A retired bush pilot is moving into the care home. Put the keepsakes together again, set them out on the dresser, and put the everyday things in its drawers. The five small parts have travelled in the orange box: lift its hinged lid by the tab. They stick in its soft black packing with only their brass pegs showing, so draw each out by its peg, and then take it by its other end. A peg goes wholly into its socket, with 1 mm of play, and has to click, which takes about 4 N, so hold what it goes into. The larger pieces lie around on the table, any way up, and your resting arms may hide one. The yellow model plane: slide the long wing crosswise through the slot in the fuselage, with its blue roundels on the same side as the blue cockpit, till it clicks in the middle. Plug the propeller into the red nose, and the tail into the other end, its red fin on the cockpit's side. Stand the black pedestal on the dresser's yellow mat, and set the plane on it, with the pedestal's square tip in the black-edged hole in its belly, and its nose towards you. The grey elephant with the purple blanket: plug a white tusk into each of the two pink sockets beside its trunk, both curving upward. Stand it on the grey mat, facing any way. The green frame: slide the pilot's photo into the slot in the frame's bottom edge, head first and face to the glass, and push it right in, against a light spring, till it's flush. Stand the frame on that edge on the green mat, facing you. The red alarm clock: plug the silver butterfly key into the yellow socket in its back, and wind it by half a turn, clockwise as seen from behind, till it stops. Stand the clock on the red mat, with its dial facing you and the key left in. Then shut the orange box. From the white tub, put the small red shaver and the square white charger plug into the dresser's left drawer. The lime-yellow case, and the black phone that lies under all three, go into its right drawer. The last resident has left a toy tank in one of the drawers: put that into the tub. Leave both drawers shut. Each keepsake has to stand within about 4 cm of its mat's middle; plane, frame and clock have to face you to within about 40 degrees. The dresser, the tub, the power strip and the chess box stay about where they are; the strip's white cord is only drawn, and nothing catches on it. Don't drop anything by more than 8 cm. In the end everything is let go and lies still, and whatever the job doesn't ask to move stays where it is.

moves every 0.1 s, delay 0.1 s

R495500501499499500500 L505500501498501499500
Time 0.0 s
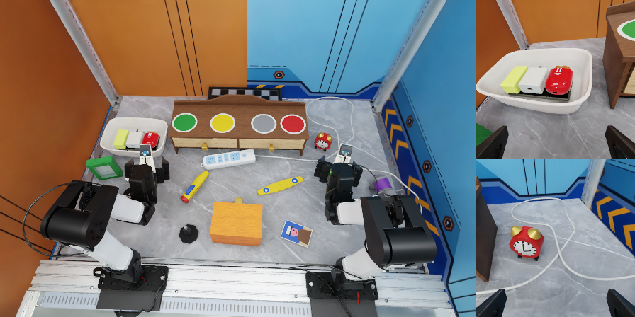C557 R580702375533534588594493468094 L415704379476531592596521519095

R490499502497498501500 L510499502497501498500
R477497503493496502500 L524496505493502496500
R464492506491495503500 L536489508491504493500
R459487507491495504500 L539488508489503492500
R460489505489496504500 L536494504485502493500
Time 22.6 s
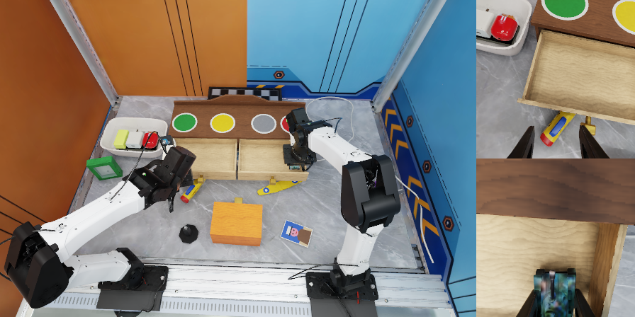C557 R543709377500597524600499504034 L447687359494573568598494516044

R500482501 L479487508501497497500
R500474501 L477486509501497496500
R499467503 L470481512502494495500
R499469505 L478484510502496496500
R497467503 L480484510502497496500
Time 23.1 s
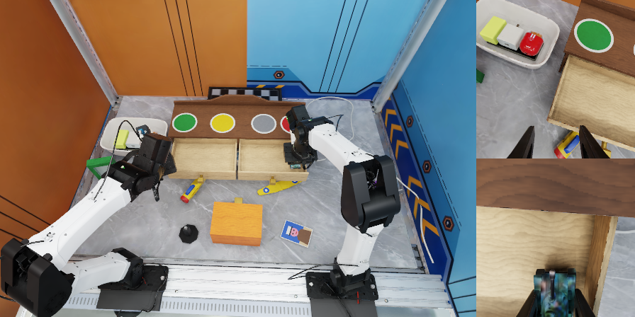C557 R543705376501598521600498504034 L434680364488571570595488529044

R496466500502498501490 L477485509502497496500
R494461501502498501490 L470481511503495495500
R494465501503498501490 L479484509503497495500
R483467497503494502490 L480483509504498495500
R474470491502491502490 L478484510504497495500
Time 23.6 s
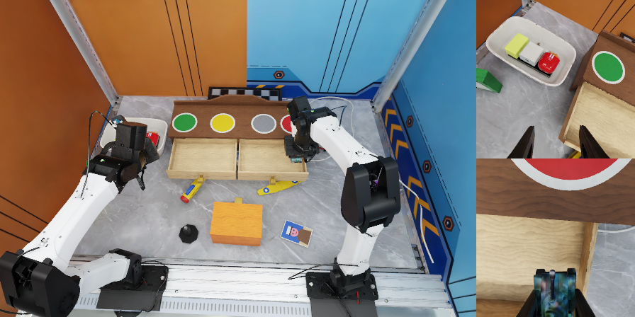C557 R543698377501598521600498504034 L422673369483568571591482539044

R464466489502488502490 L470480512505495495500
R468468492503489503490 L479482511505498496500
R466471491502489503490 L484485511504499496500
R464477487500487503490 L486489511504500496500
R457476485500485503490 L481487512504499496500
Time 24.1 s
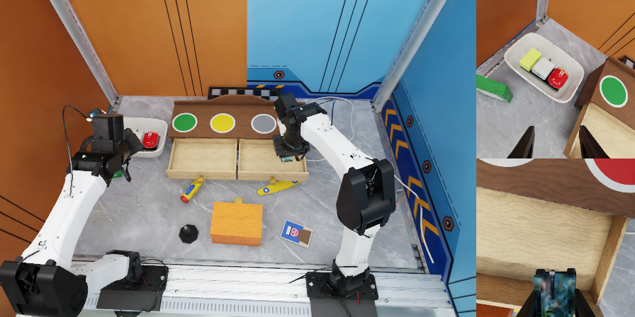C557 R533691374498598521599498517034 L411666371479565573585476547044

R461481487500487503490 L486490511504500497500
R461486486499487502490 L494494511503502498500
R461490486498487502490 L502498509502504499500
R455489485498485502490 L502498509502504499500
R462489487499488502490 L502498509502503499500
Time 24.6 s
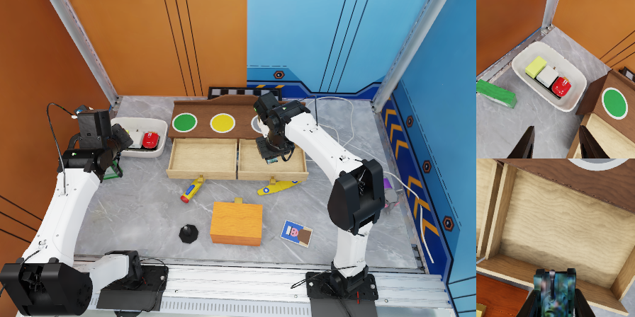C557 R518688371495598519595498533034 L406663373477564574582472549044

R461489485499487502490 L502498509502503499500
R460490484500487502490 L503498509502503499500
R455491483500486503490 L503498509502503499500
R462492485500488503490 L503498508502503499500
R462491484500488503490 L502498508502503499500
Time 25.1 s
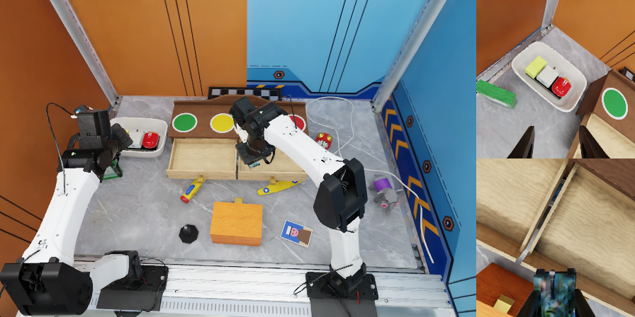C557 R503688366492598517588499548034 L405663373477564574582472549044

R461491483501488504490 L502498508502503499500
R455490482501487504490 L502498508502503499500
R462491484501489504490 L503498508502503499500
R460492483502488504490 L503498508502503499500
R461493481502488505490 L502498507502503500500
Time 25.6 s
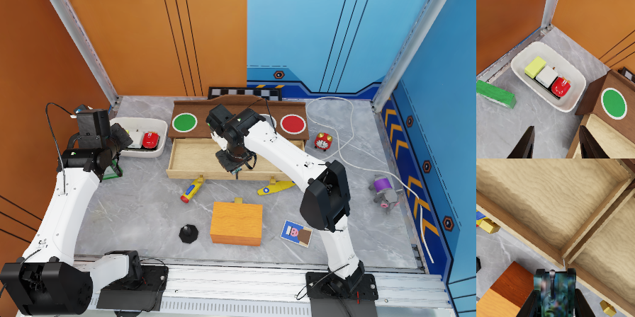C557 R489688361489598517580499560034 L405663373478564574582472549044

R456492479502487505490 L502498507
R462492484502489505490 L502499506
R460494483502489506490 L502499506
R461497482502489505490 L502500505
R455499480502488506490 L502500505
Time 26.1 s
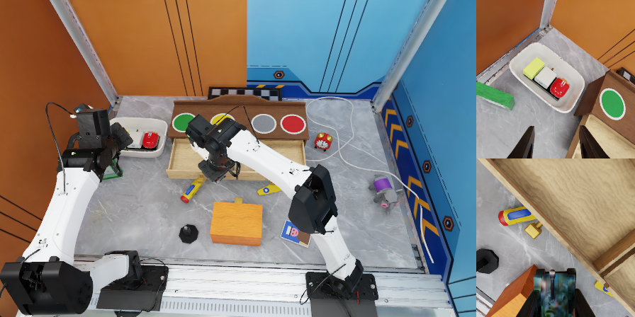C557 R476689355485598516571499570034 L406663374478563574583471548044

R461497485502490506490 L502500505
R461502483502490506490 L502500505
R460505484502490506490 L502500505
R455508482502489507490 L502500505
R461505486502491507490 L501500504
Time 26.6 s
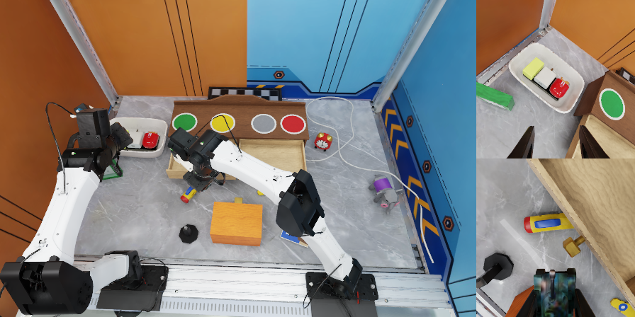C557 R465693350483597516563499578034 L406662374479563575583471548044

R463508484502491506490 L501500503
R463510485502491506490
R459514485502491506490
R464511487501492506490
R466514485501492505490
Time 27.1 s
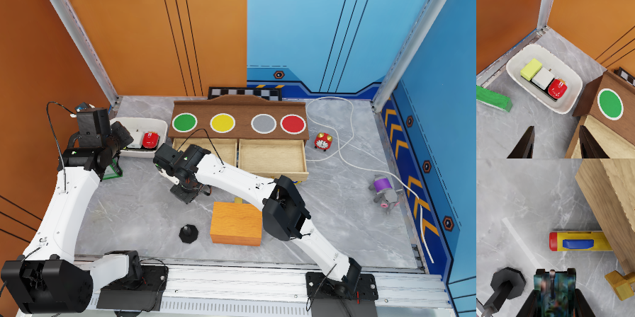C557 R454702345481597515555498584034 L406662375480562575584471547044

R470514486501493505490
R470513487501493505490
R471512488500494505490
R476509490500495504490
R481506493500496504490
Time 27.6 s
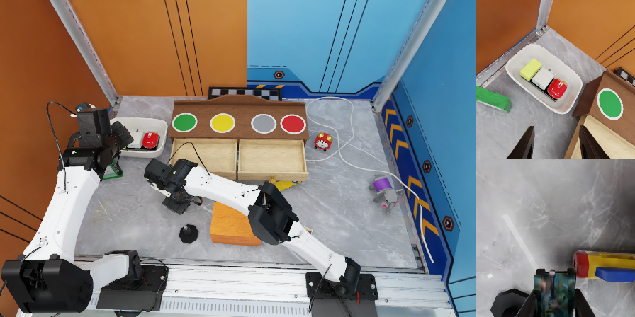C557 R446713340481597513548498587034 L406662375480562575584471546044

R485503494500497504490
R486501495500498504490
R486501495499498503490
R487502494499498503490
R488500494499498503490
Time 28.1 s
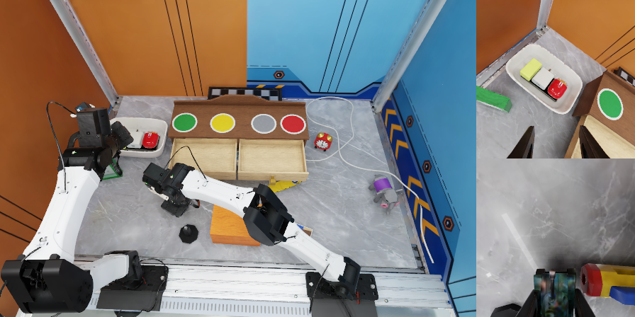C557 R444718340482598512547498588034 L406662375480562575584471546044

R492500492499498502490
R491501493499498502490
R491501493499498502490
R491500493499498502490
R491495494499498503490
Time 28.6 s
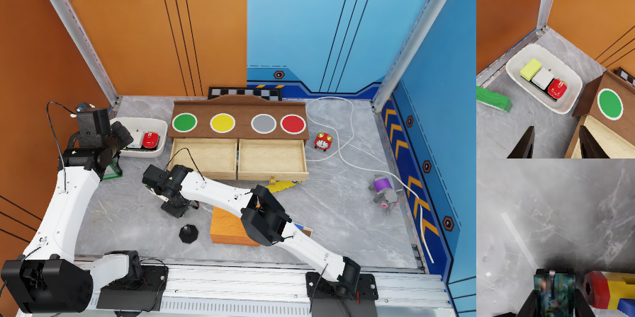C557 R443721340483598512547498588034 L406662375480562575584471546044

R490492494499498504490
R490490494499498504490
R490490494500498504490
R490490495500498504490
R491491495500498504490
R490491494499498504490
R490491494499498504490
R490491494499498504490
R491491494500498503490
R491491494500498503490
R492492495500498503490
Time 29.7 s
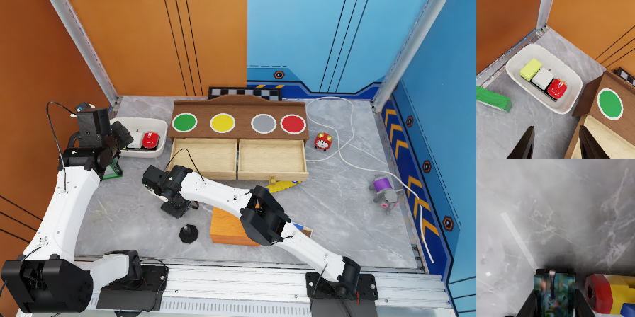C557 R443721340483598512547498588034 L406662375480562575584471546044

R495496495
R496496496
R496496496
R496496496
R496496496
R496496496
R496496496
R496496496
R496496496
R496496496
R496496497
R497497498
R498497500
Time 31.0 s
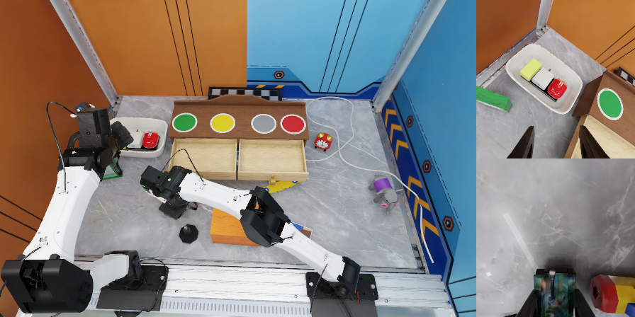C557 R442720339481598511545498589034 L406662375480562575584471546044

R499499500
R499502501
R499505501
R499506501
R500509500
R500510500
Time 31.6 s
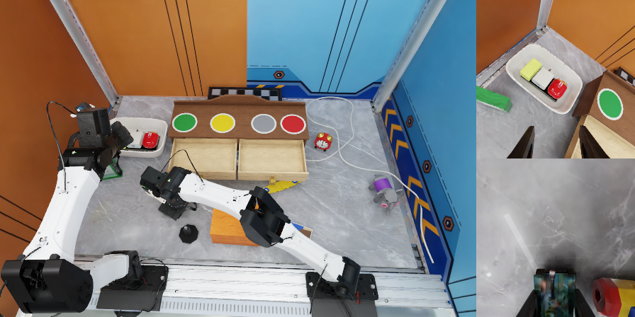C557 R441721339481597511545499589034 L406662375480562575584471546044

R500509500
R499508501
R500500500500500500490
R500500500
hold
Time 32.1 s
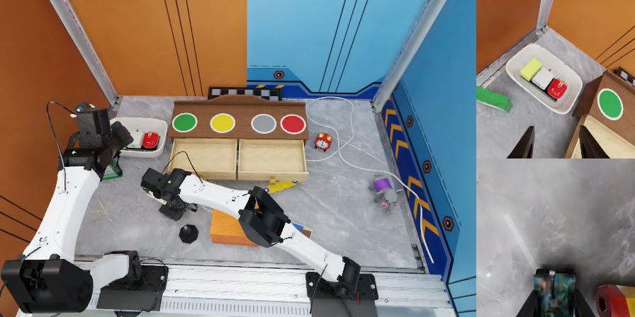C557 R441723339480597511545499589034 L406662375480562575584471546044

hold
R501502500
R502503500
R501503500
R501502500
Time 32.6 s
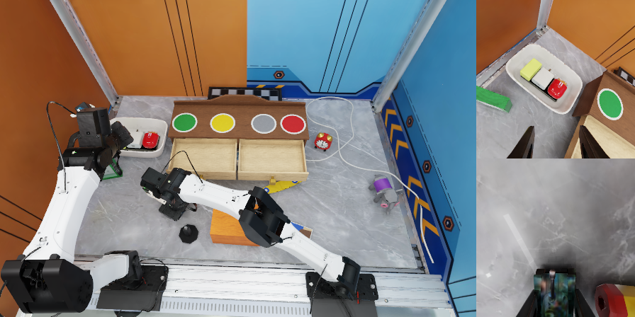C557 R441723339480597511545499589034 L406662375480562575584471546044

R501502500
hold
R501502500
R501502500500500500525 L500502502498499499540
R501502500500500500525 L500504503497498498540
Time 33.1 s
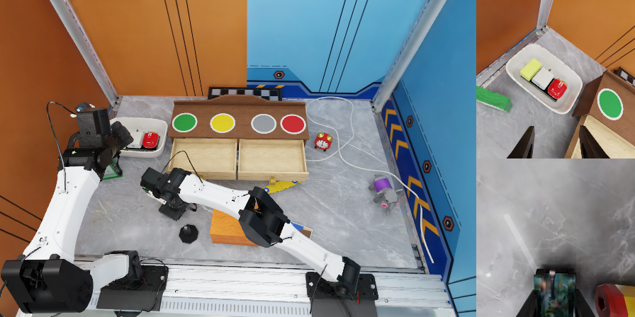C557 R441723339480597511545499589034 L406663375480563575584471546053

R501502500500500500522 L500511510494494493528
R501502500 L500515515491489489508
R502501500 L500521521488486486500
R501499499 L500526521485483484500
R503486499 L501529519484482484500
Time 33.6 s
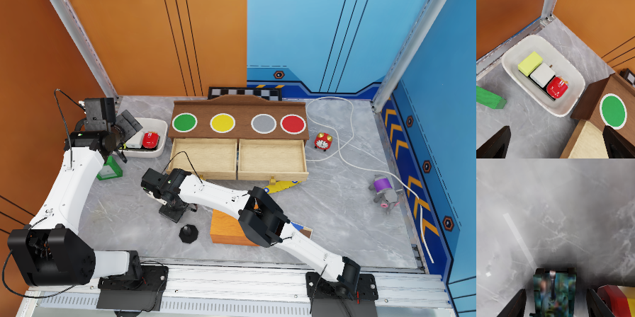C557 R441724339481598511545499589057 L406668383480572567577469556090

R505474498 L502530518484481483500
R510460500500502501500 L502529514485482484500
R515447504500503502500 L503528512485483484500
R513440506501503504500 L504523506487485486500
R515436511502504506500 L503521504488486488500
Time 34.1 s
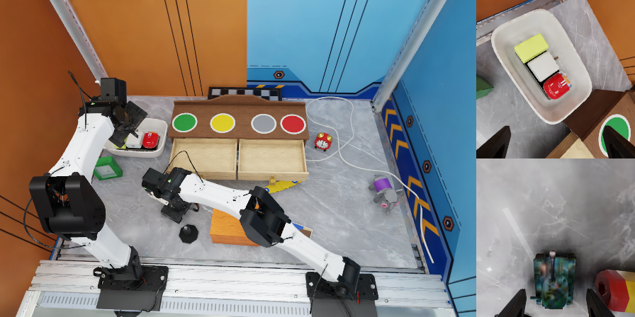C557 R444720337484598509545499589057 L407678394482585549558469575090

R520438518501506506500 L503522502488487488500
R527442523501508505500 L502523504487487488500
R525456519500507503500 L502520500489489490500
R527462518500507503500 L503521500488489490500
R529465517500507504500 L504522501488488489500
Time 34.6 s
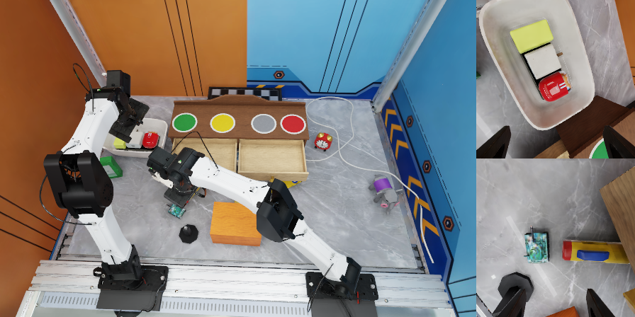C557 R450703343479597512550500586057 L407685400487592538544471585090

R531463519500508504500 L504523506487487489500
R525463521501508506500 L504532507485484487500
R517467519502507507500 L504536506483483485500
R512477509501505505500 L504529499485486487500
R506484504501503503500 L505527495486487489500
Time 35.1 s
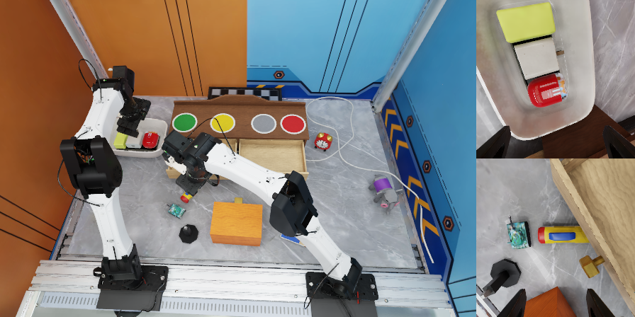C557 R459695349478597513557502582057 L407694409494596527527475593090

R502486503501502503500 L506524491488489490500
R501485503501502504500 L506523494489490491500
R501485503501502504500 L505522493490492493500
R501485503501502503500 L504521491491494495500
R502485503501502503500 L504518489492496496500
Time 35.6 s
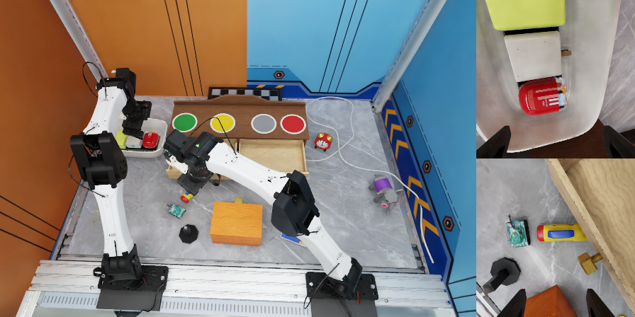C557 R460695349478597513557502582057 L408702412500598520515480597090

R502485504501502503500 L503516489493497497500
R502486503501502503500 L503518490493497498500
R502486503501502503500 L502521489492497498500
R502485504502502503500 L502523489492497498500
R502486504502502503500 L502520489492498498500
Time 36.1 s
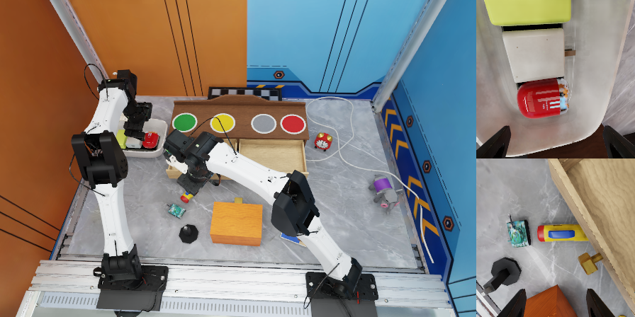C557 R460695349478597512557502582057 L408704412501598519513481597090

R502486504502502503500 L502518489493498498500
R502486504502502503500 L502515489493498498500
R502486504502502503500 L502513489494498498500
R502486504502502503500 L502513488493498499500
R502486504502502503500 L502513488493498499500
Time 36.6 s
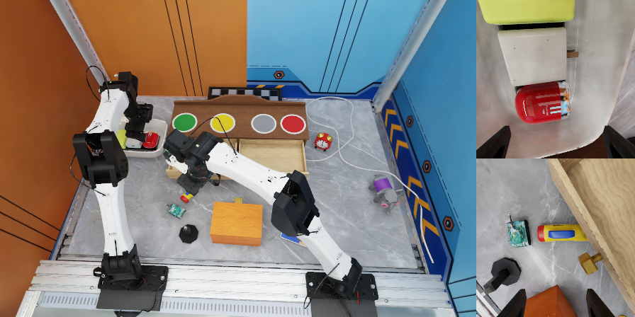C557 R460695349478597512557502582057 L409706412502598518513482598090

R502488503501502503500 L502511488493498499500
R502492503 L502511488493498499500
R501499502 L502511488493498499500
R500503500 L502511488493498499500
R500504499 L502511488493498499500
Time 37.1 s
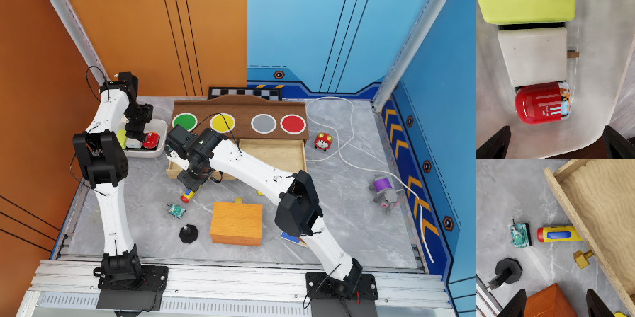C557 R460691350475596515558503581057 L409706412502598518512482598090

R500504499 L502510489494499499500
R500504499 L502507490495499499500
R500504500 L502504492497500499500
R500503500 L501502494
R500504499 L501502495
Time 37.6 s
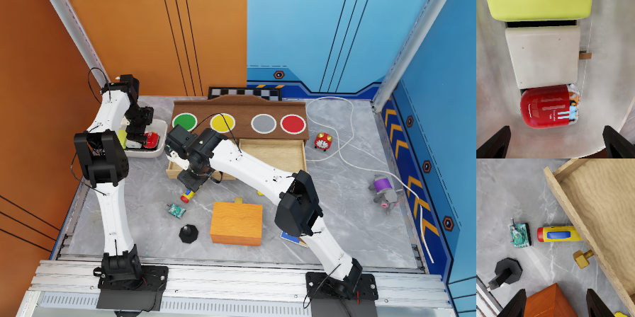C557 R460691350475596515558503581057 L409709411502599515511485598090

R500504499 L501499498
R500504500 L501498498
R499503499 L501498498
R499502500 L501498498
R499502500 L501498498
R499502500 L501498498
R499502500 L501498498
R499502500 L501498498
R499502500 L501498498
R499502500 L501498498
R500503500 L501498498
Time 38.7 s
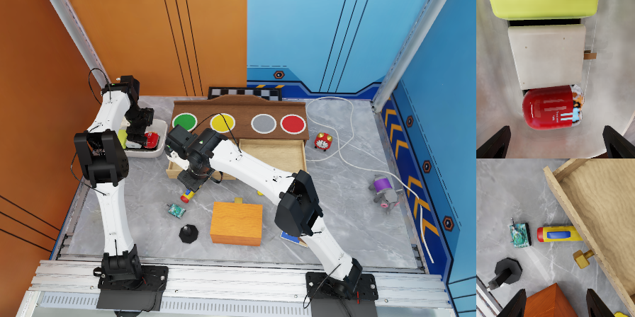C557 R460691350475596515558503581057 L409709410502599514511486598090

R500503499 L501498498
R500504499 L500498498
R500504499 L500500498
R500504499 L501502498500499500500
R500504499 L501505498
R500504499 L501505500502498500500
R500504499 L501503504503498500500
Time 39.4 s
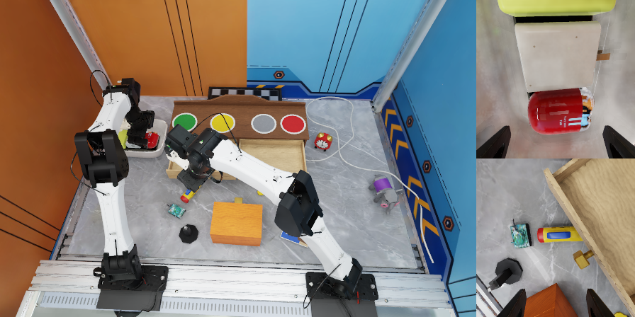C557 R460691350475596515558503581057 L409712408503599511510489599090

R500504499 L501500506505498500500
R500504499 L501496508506498501500
R500504499 L501496506505498501500
R500504499 L501491507506498501500
R500504499 L501488507506499501500
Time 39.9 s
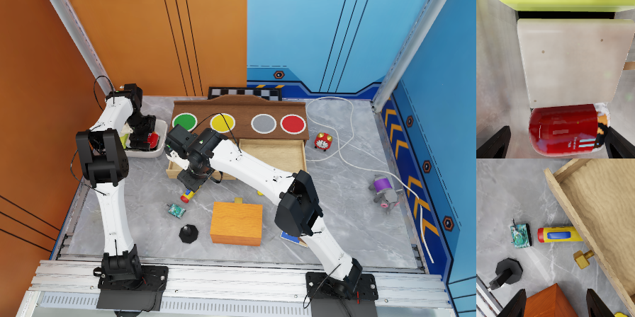C557 R460691350474596515558503581057 L409717407503599510508490599090

R500504500 L501487507505500501500
R501504500 L501484507505500501500
R500504500 L501483507505500501500
R500504500 L501483507505500501500
R500504500 L501483507505500501500
R500504500 L501484507505500501500
R500504500 L501484507505500501500
R501503500 L501484507505500501500
R500503500 L500484507505500501500
R501503500 L500484507505500501500
R500503500 L500484507505500501500
R500503500 L500484507505500501500
R501503500 L500484507505500501500
R500503500 L500485506505500501500
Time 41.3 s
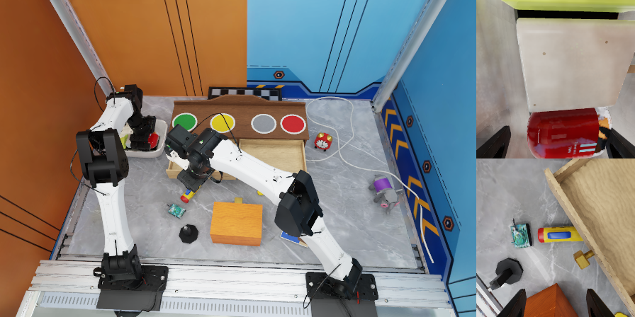C557 R460691350474596515558503581057 L409718408503599511507489599090

R500503500 L500489505504500501500
R501503500 L499495503
R501503500
R501503500 L500503500
R501503500 L500503500
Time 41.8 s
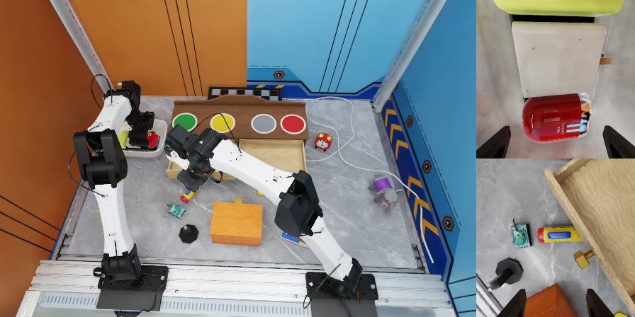C557 R460691350474596515558503581057 L409713409503599515506485599090

R500503500 L500503500
R500503500 L500503500
R500503500 L500503500
R500503500 L500503500
R500503500 L500503500
R500503500 L500505500
R500502500 L500507500
L500511500
L500515500
L500518499
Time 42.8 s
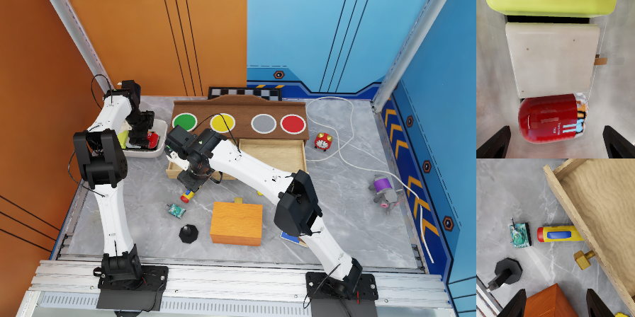C557 R460692350475596514558503581057 L409713410503599517506483598090

L500520497
L501520496497500500500
L501522496496500500500
L501522497496500500500
L501522497496501500500
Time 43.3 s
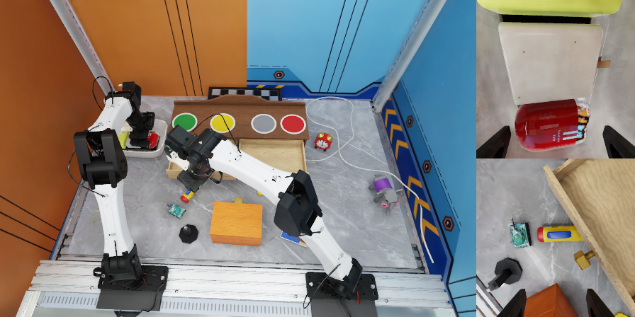C557 R460692350475596514558503581057 L409715411503598518506482598090

L501522496496501500500
L501523495495501500500
L501523494495501500500
L501522493495501500500
L501522493494500500500
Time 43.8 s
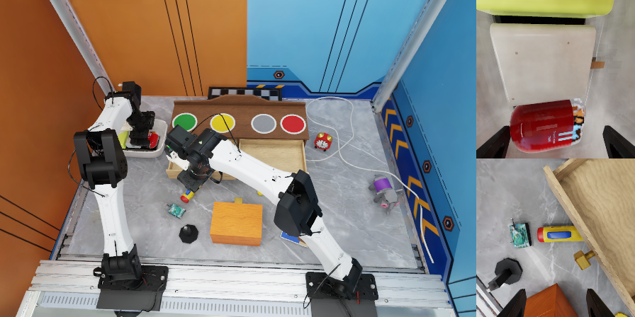C557 R460691350475596514558503581057 L409715412502598519506481598090

L501522492494501500500
L501521493495501500500
L501520494495501500500
L501521493495501500500
L501520493495501500500
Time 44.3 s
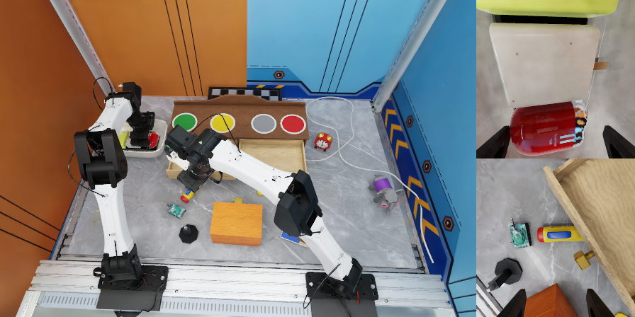C557 R460691350475596514558503581057 L409716411503598519506481598090

L501520493495500500500
L501519493494500500500
L501519493495501500500
L501519494495501500500
L501519494495501500500
L501519494495501500500
L501519494495501500500
L501519494495501500500
L501519494495500500500
L501519494495500500500
L501518494495500500500
L501518494495501500500
L501518494495501500500
L501517494495501500500
L501517495495500500500
L501517495496500500500
L501516495496500500500
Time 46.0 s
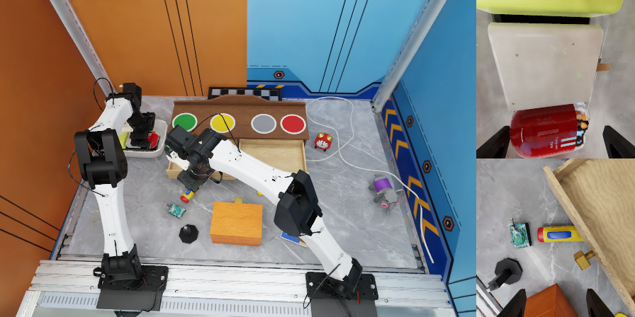C557 R460691350475596514558503581057 L409717411503598518506482598090

L501516495496501500500
L501516495496501500500
L501516495496501500500
L501516495496500500500
L501516494495500500500
L501516494495500500500
L501516494496501500500
L501520494495501500500
L501524493494501500500
L501526492493501500500
L501525492493501500500
L501521493494501500500
L501517494495501500500
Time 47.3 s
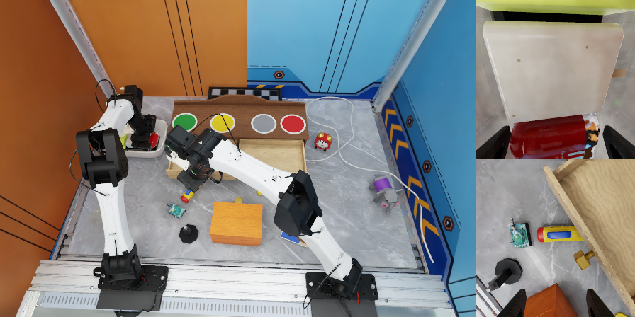C557 R460691350475596514558503581057 L409719411503599516506484599090

L501509496497501500500
L501503498499500500500
L501503498
L501503498
L501504498
L501504498
L501504498
L501504498
L501504498
L501504498
L501503498
L500503498
L500503498
L500503498
L500503498
L500503498
L500503498
L500503498
L500503498
L500503498
L500503499
L500502499
L500502499
L500502499
L500502499
L500502499
L500502499
R505499502500501499500 L500502499499500500460
R509498504500502499500 L499502499499500500460
R523495510499505498500 L499502499499500500460
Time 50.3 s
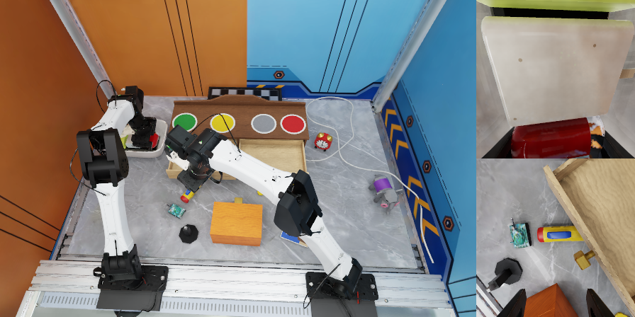C557 R460691350475596514558503581057 L409720410503599515506485599072

R535493515499508498500 L500502499499500500460
R543489517499509497500 L500502499499500500460
R544481517500510499500 L499501499499500500460
R542476516502510501500 L500500499
R545479513501510500500
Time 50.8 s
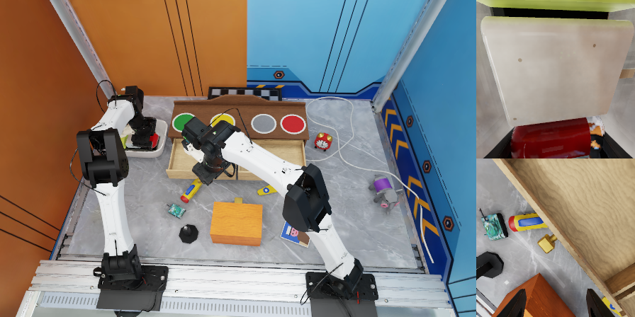C557 R471693355481597513565503576057 L409720410503599515506485599071

R534484510501508500500
R534486511502508500500 L499492500
R537489510502509499500 L499485500
R539490509501509499500 L499481501
R530487510503508500500 L499471502
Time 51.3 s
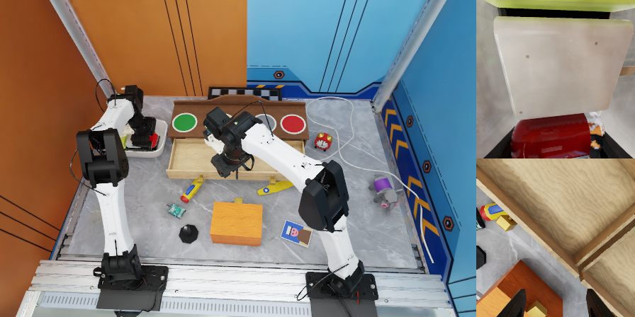C557 R488689360484598514574503567057 L409718410503599514506486599071

R520487507503505501500 L499464501
R510490501503503501500 L502457498
R506492498 L506454495500500500490
R505492499 L514458487500500500490
R504491499503501501500 L520458482
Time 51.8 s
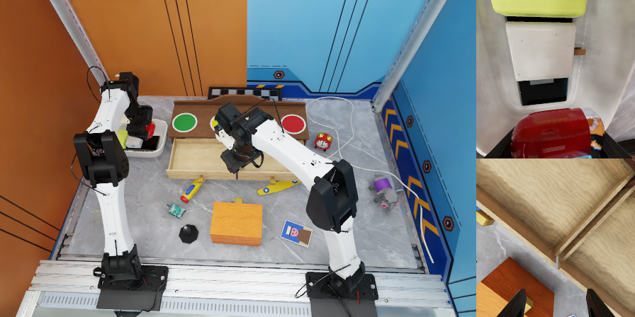C557 R493688362486598515578502563057 L410705411503599516507484598071

R504490500503501502500 L524454480501499500490
R504490500503501502500 L516456485503499500490
R504491499503501501500 L515453485506498500490
R504491499 L516454483506497500490
R504491499 L521453479506497500490
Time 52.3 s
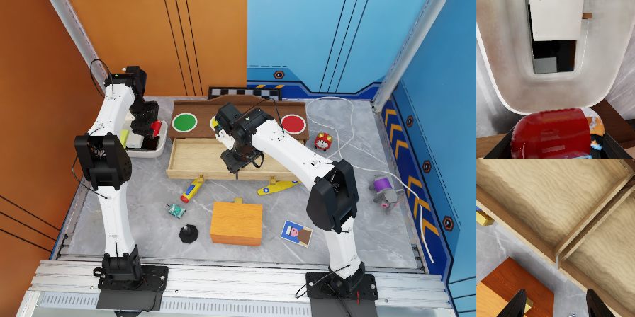C557 R493688362486598515578502563057 L418696405503599515508485599071

R504491499 L518460483505498500490
R503491499 L522465480504498500490
R503492500 L523470477503497500490
R501494500 L526470472502497500490
R501498500 L521472478503497500490
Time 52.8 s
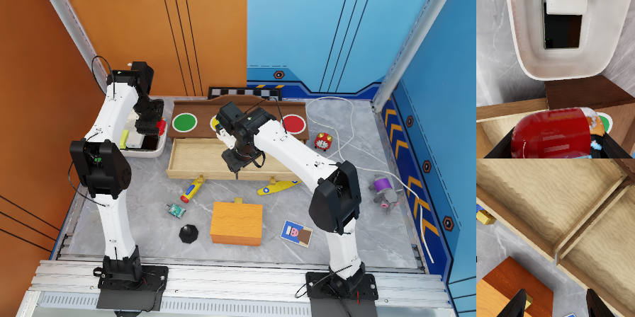C557 R494686362485597517578501563057 L428686398503599517507483598071

L522479478503497499490
L523489476501496500490
L527496472499496500490
L529505480501496500490
L526511488502496500490
